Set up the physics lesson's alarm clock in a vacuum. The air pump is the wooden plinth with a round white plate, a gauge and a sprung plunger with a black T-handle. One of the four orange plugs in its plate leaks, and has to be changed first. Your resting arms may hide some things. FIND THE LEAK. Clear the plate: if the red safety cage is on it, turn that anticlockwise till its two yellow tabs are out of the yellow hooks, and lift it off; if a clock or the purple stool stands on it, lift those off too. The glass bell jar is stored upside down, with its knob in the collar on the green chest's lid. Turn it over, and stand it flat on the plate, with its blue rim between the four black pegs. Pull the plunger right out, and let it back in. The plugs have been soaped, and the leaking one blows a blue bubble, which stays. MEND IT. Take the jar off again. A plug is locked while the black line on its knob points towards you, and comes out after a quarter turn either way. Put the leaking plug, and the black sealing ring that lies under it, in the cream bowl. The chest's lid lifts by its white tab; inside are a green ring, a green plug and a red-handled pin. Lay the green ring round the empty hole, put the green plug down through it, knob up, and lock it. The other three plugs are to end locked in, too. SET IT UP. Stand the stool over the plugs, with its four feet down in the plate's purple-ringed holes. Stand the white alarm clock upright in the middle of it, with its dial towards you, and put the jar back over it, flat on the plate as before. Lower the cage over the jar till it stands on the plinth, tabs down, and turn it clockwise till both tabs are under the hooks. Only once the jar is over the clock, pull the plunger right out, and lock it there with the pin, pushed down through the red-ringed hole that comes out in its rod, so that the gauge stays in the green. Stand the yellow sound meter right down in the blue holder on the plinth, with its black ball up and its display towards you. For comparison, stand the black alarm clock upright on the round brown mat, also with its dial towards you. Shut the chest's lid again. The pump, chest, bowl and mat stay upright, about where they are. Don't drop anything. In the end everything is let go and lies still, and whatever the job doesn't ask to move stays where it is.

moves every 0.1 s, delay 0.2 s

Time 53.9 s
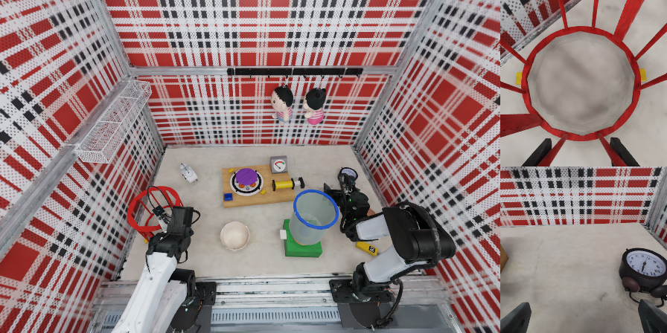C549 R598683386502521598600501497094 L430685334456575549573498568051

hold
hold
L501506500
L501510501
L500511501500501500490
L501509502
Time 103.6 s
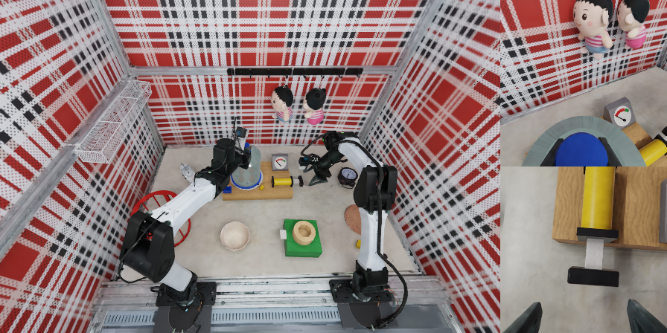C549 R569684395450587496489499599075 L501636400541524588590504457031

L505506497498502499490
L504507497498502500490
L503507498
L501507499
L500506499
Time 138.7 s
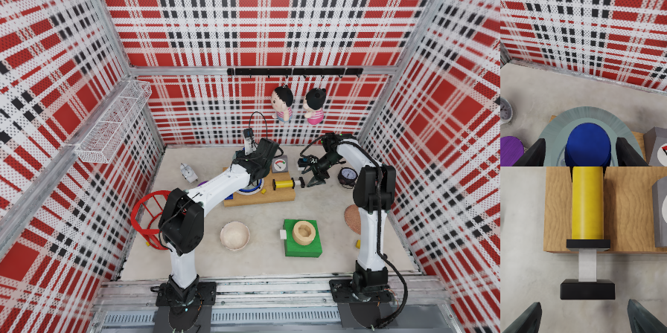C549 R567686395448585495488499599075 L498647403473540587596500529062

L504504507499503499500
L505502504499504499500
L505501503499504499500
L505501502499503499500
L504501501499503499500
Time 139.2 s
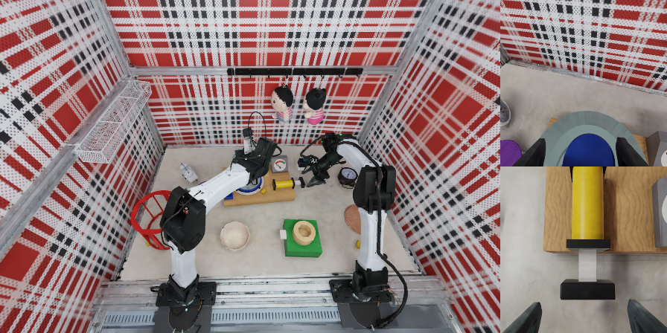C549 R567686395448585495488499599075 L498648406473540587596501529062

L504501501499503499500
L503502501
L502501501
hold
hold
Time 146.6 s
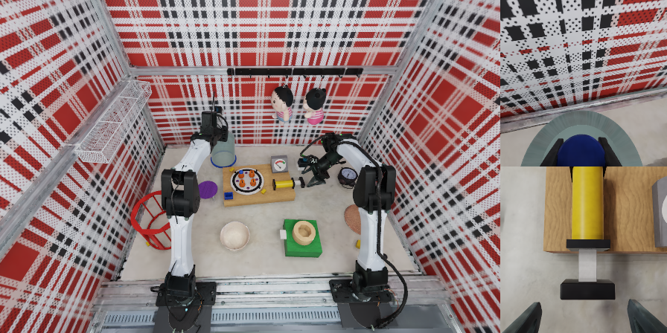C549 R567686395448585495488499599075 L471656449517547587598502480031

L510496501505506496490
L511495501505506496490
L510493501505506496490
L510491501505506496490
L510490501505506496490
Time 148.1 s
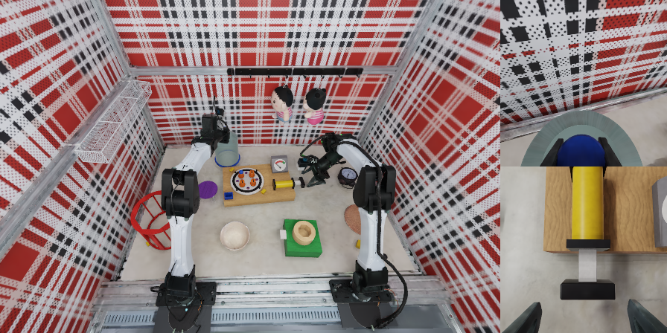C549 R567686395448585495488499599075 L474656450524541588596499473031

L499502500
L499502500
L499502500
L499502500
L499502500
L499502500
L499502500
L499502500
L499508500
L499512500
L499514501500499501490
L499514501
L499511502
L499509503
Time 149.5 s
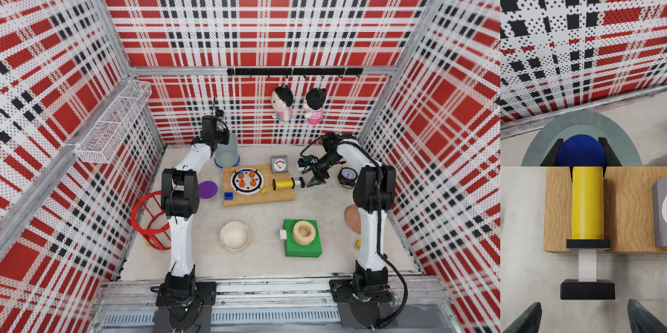C549 R567686395448585495488499599075 L474659449524543587596499473031

L500506503
L500507503
L500509503
L500509503
L500508502
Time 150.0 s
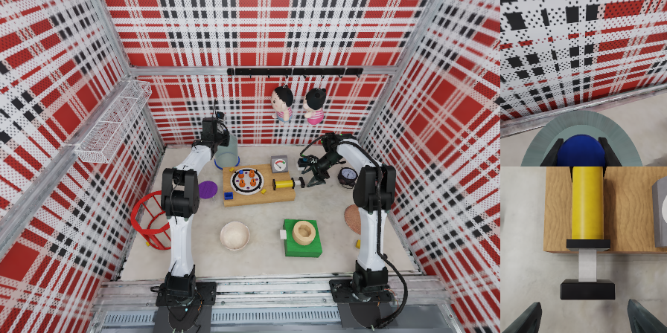C549 R567686395448585495488499599075 L474661449524542588596500473031

L500506503
L500506503
L500507502
L500507502
L500507502
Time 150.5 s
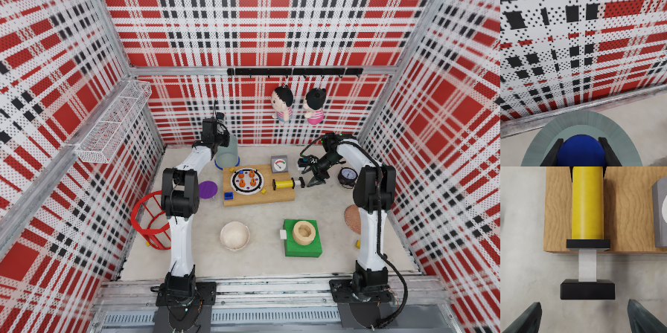C549 R567686395448585495488499599075 L474661449524541588596500473031

L500506502
L500505502
L500506501
L501507501
L501507500
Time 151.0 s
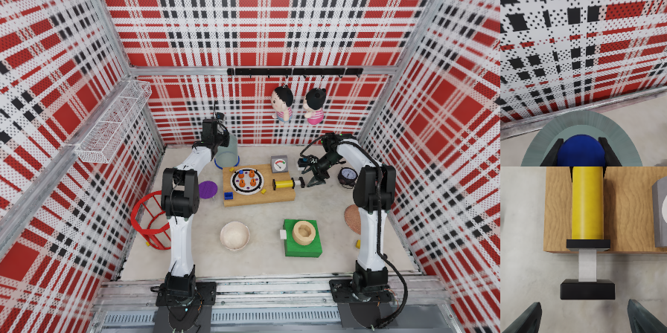C549 R567686395448585495488499599075 L473661449524540588597500474031

L501507500
L501507500498500500532
L500506500498500500532
L500508500497500500520
L500514497495500501500
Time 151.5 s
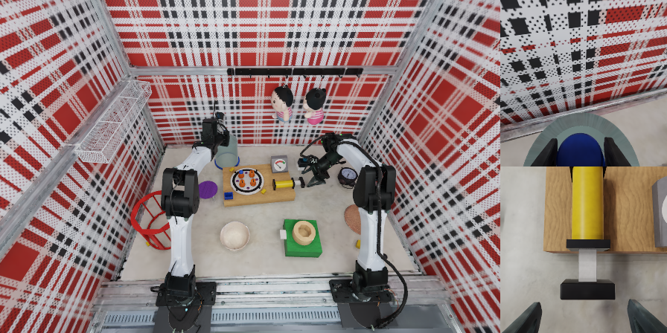C549 R567686395448585495488499599075 L473660450524538589597501474051

L500515497494500501500
L500515497494500501500
L496510488495500501500
L493503480496500501500
L493495468495503503500
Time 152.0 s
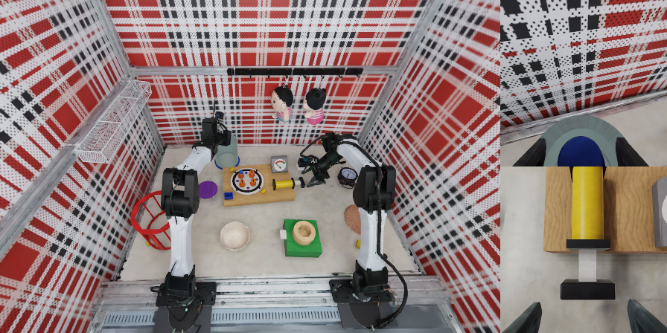C549 R567686395448585495488499599075 L473660450524539589597501474061

L494480461496505506500
L498470461494510510500
L505470464493514513500
L510480467490518515495
L512486468488520515495
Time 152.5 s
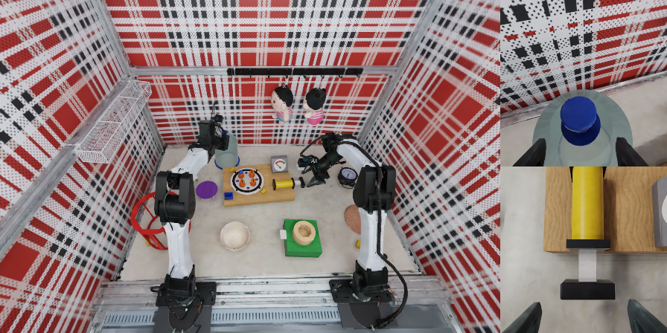C549 R567686395448585495488499599075 L472658439524548584595507469061

L514491466487522515494
L515494464486523515500
L515503463485524514500
L514512463484524513500
L515525464483525512495
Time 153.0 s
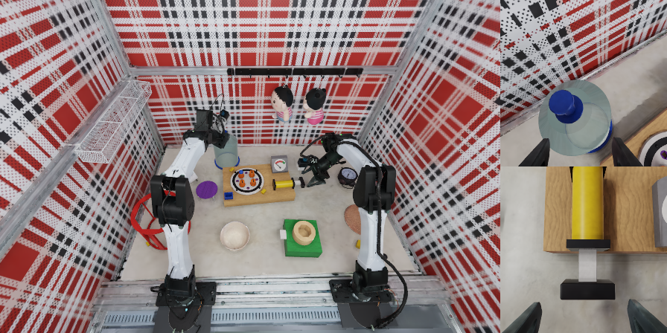C549 R567686395448585495488499599075 L474651432530560574584519450055

L516534464481526512495
L516537464481527510495
L517535463482527509500
L518534463483528507500
L519535463484528505500
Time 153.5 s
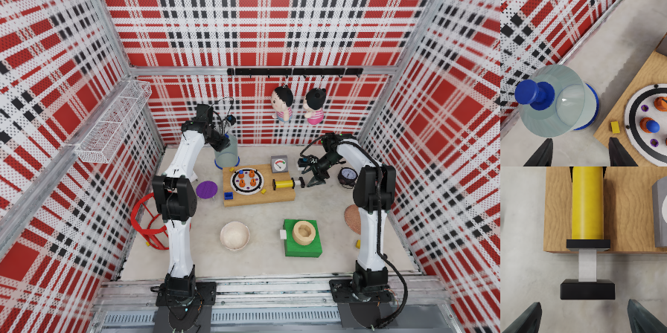C549 R567686395448585495488499599075 L477655423537575555564523427049

L519538465484529503500
L519541465484529502500
L519541468485527500500
L519538470486524499500
L518531473488520497500
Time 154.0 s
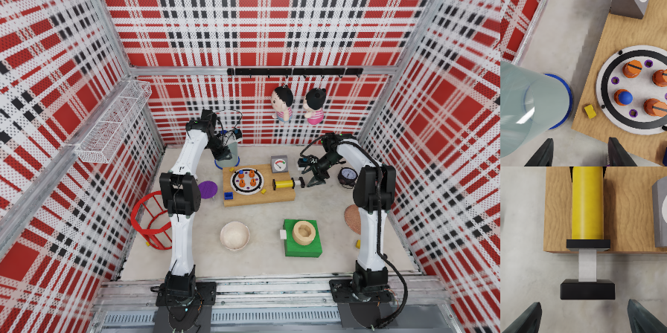C549 R567686395448585495488499599075 L480667415542585531537515408048

L517522478490516496500
L515517482492512496500
L515515485493509496500
L514514485493507496500
L514515486493506496500
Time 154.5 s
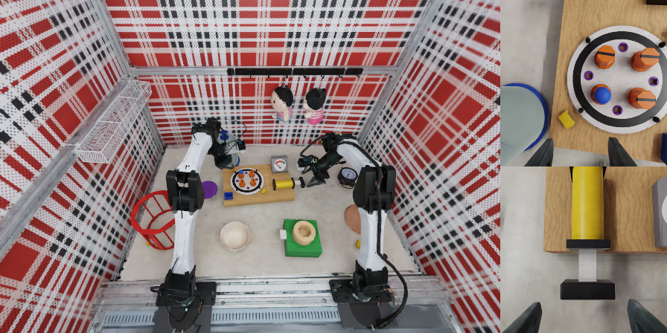C549 R567686395448585495488499599075 L483677410545588516518508402048

L513517486492505496500
L513519486491505496500
L513520487491505496500
L512518487491504496500
L511513487492503496500
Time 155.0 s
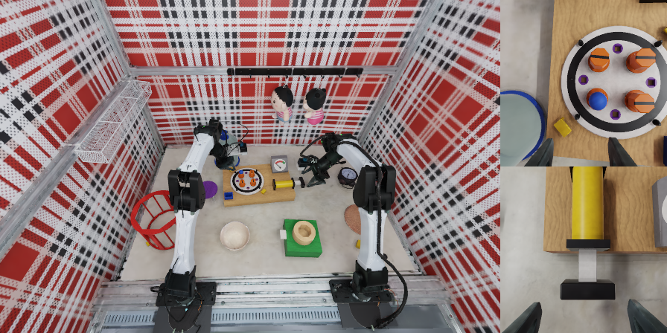C549 R567686395448585495488499599075 L485679410546588513513508401048

L510508487493503496500
L509506487494502496500
L509506487494502496500
L509507487493502496500
L508503489495502496500
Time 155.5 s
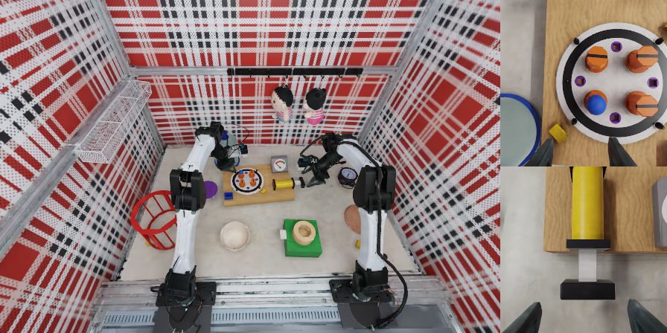C549 R567686395448585495488499599075 L486682409546588510512506401048

L505501493496501497500
L502502495497500499500
L500502496
L499502498
L499502499
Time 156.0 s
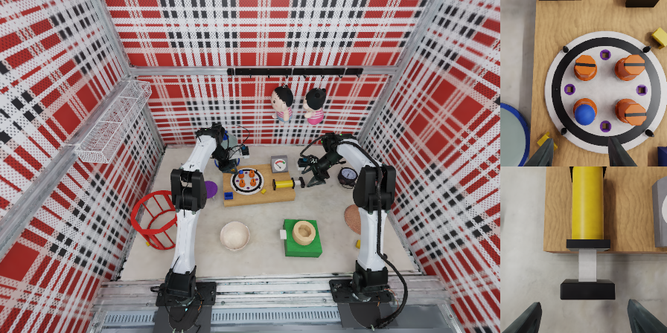C549 R567686395448585495488499599075 L488682407550586507510502401048

hold
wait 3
L503506501
L506511501
L508514501500500500500
L508513504
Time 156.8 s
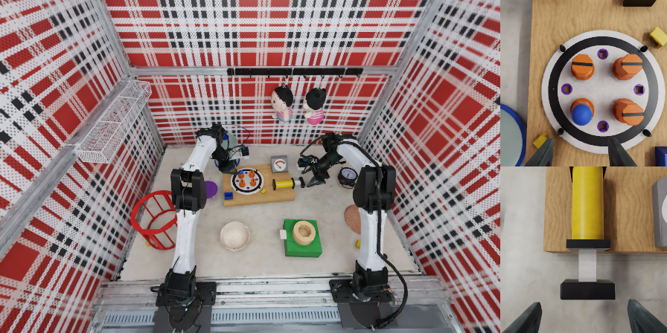C549 R567686395448585495488499599075 L489684406550587505510500401048

L507510506
L506509507
L504507506
L503505506
L503506506
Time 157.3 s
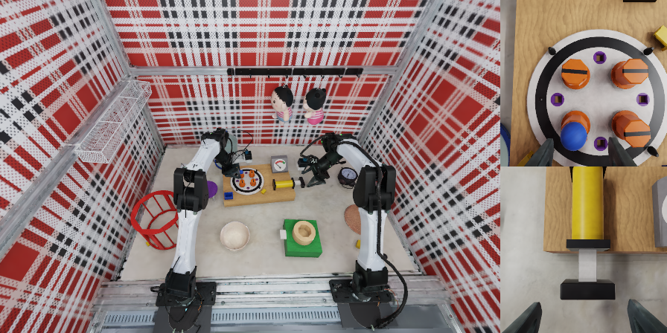C549 R567686395448585495488499599075 L492689405550587503509499400048

L504508505
L503507505
L503507504
L502505505
L501504504
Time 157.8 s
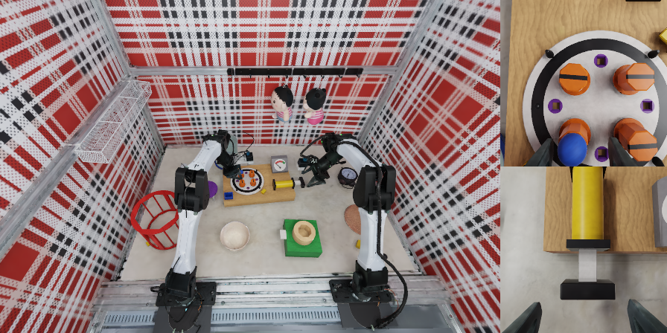C549 R567686395448585495488499599075 L493691406550587504509499400048

L500504504
L500503504
L500503503
L500503503
L499503503
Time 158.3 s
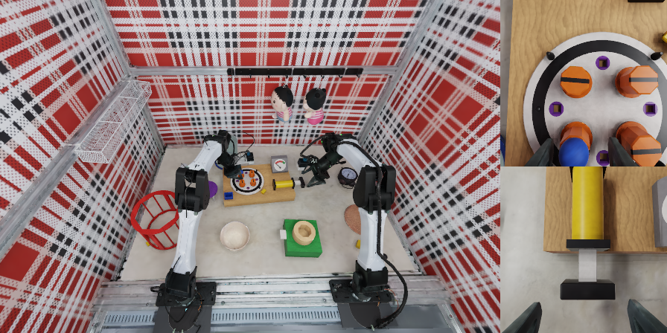C549 R567686395448585495488499599075 L493691406550586504509499400048

L499502502
L499501501
hold
hold
hold
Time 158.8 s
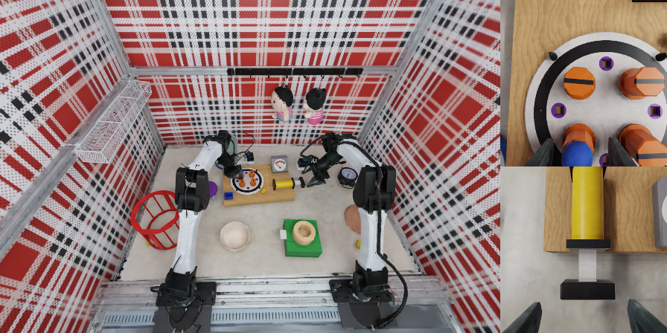C549 R567686395448585495488499599075 L494692407550586505510500401048

L499500500499500501462
L499500500499500501462
L499500501500500500481
L499500499499500500490
L500500499500500500490
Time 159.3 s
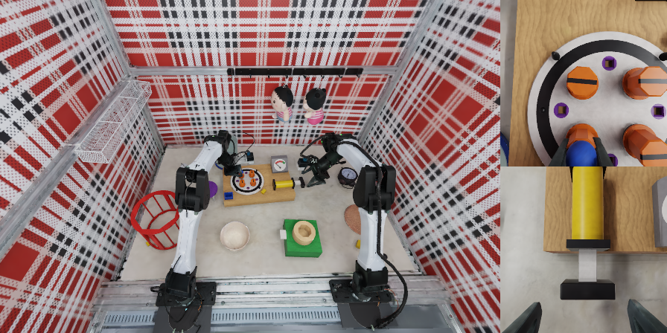C549 R567686395448585495488499599075 L494692407550586506510501401021

L500500499500500500490
L499500500500493500490
L499500500500486500490
L499500500500480500490
L499500501500476501490
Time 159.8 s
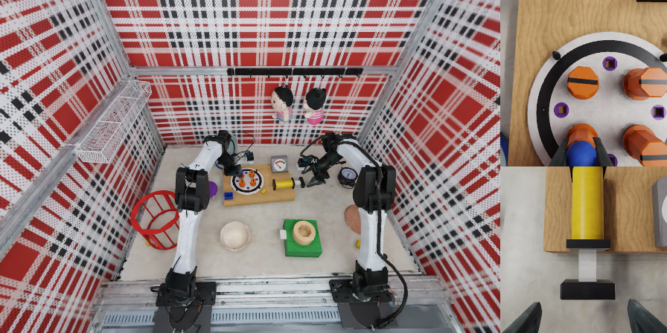C549 R567686395448585495488499599075 L494692407550586507513500401021

L500500501499474501490
L500500501499473501490
L499500501499472501490
L499499501500472501490
L499499501500471501490
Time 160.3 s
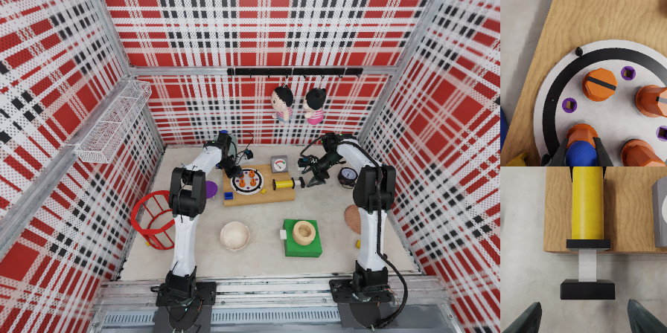C549 R567686395448585495488499599075 L494692407546586522543500410021

L498499501500471501490
L498499501500471500490
L498500501500471500490
L497500501500471500490
L497500500500471500490
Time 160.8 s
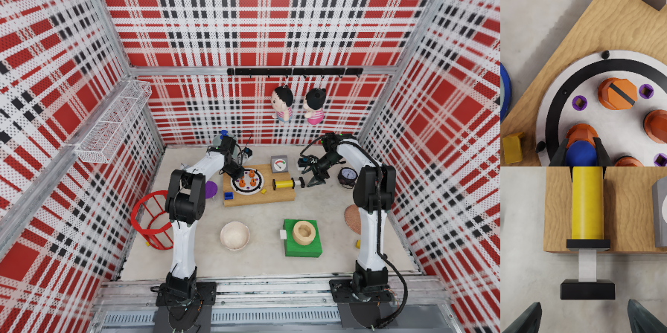C549 R567686395448585495488499599075 L494692408537587534567500426021

L497500500500471500490
L497500501501471500490
L497500500501471499490
L496500500501471499490
L496500500501470499490
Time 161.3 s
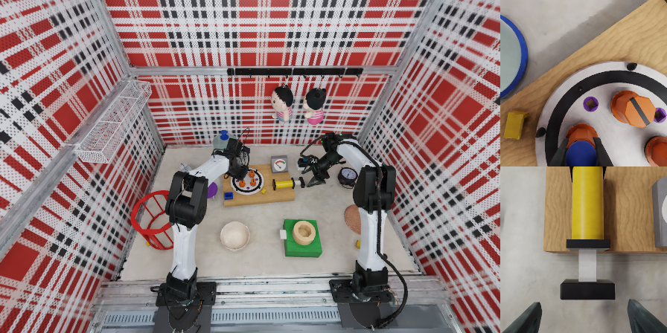C549 R567686395448585495488499599075 L493692408522587544589500455021

L496500500501470499490
L496500500501471499490
L496500500501471499490
L496500500501472500490
L497500500500472500490
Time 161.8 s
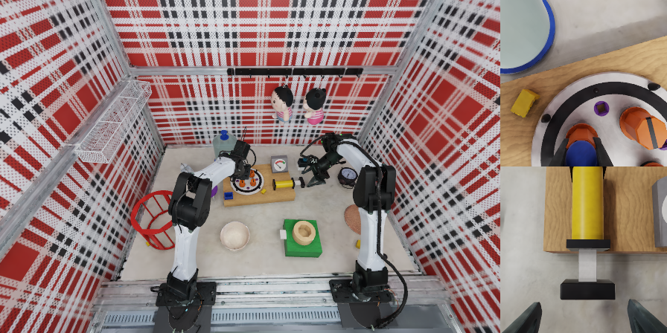C549 R567686395448585495488499599075 L493692408508587549599500484021

L497500500500480500490
L497500500500487500490
L497500500501493500490
L497500500501496500490
L498498500
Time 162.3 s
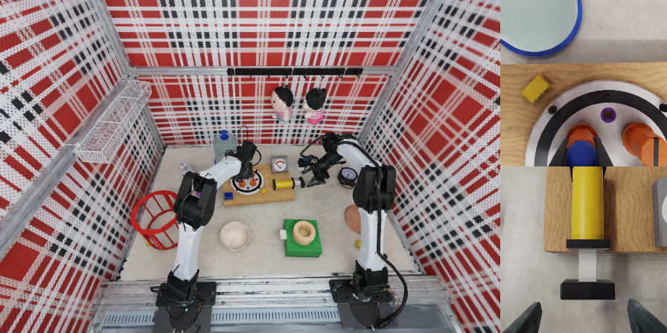C549 R567686395448585495488499599075 L493692408496587549600499508021

L498496499
L498494500
L498492500
L498492500
L498492500
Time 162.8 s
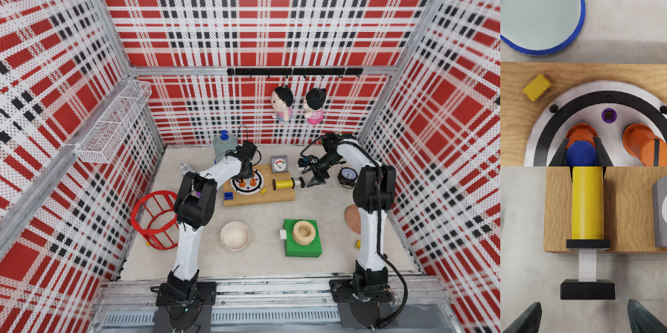C549 R567686395448585495488499599075 L493692408496587549599499511021

L498492500
L498492500
L498492501
L499492501
L499493501
L499493501
L499493501
L499493501
L499493501
L499493501
L499493501
L499493501
L499493501
L499494501
L499494501
hold
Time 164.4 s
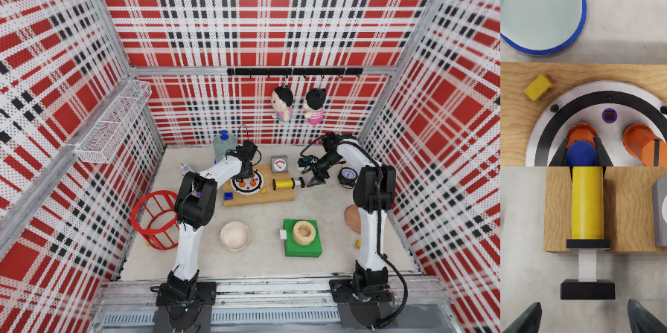C549 R567686395448585495488499599075 L493691408495587549599500511021

L499505500
L499507500
L501508501
L501508501
L502508500
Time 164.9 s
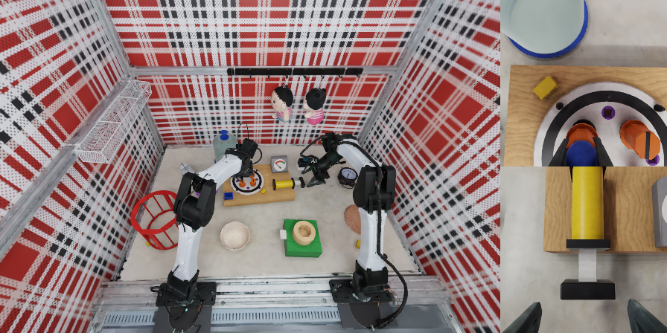C549 R567686395448585495488499599075 L492688408494586550599501511021

L502507500
L501506499
L501504500
L501504500
L501503500
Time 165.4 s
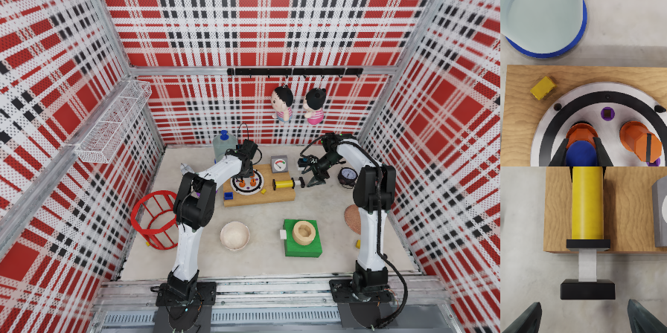C549 R567686395448585495488499599075 L493689408494586551599500511021

L501503500
L500503500
L500503500
L500497500
L500491500
L500479500
L500467499
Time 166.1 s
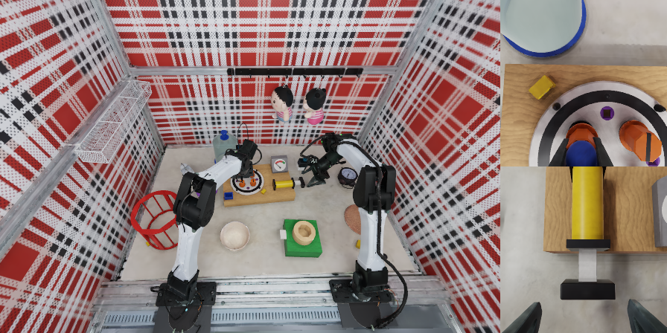C549 R567686395448585495488499599075 L493689408495586550599499511021

L502456487499504501490
L503450474499508501490
L503457460498513501490
L505461454500516500490
L508471449500518500490
